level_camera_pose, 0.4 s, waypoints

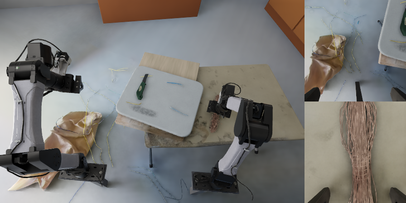R 395 914 495, 11 94 33, 95 0 -32, 78. L -326 595 433, 7 89 46, 100 -3 -9, 92. Camera 907, 2 85 52, 100 -2 0
R599729374511594533595500468078 L419649358507589546600497491092

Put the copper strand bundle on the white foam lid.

R599729373510594532595501468078
